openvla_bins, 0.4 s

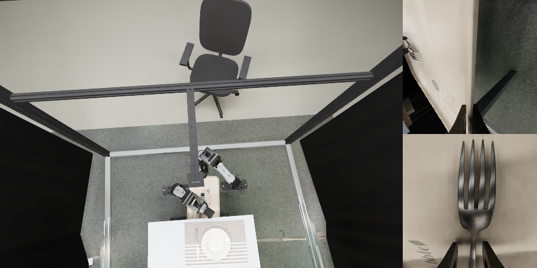R -4 611 1770, -4 35 93, 99 11 0, 31. L 28 368 1848, 5 89 46, -1 -46 89, 8. Camera 1758, 0 -32 -95

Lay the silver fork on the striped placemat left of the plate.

128 128 128 127 129 128 21 129 127 129 129 130 128 4
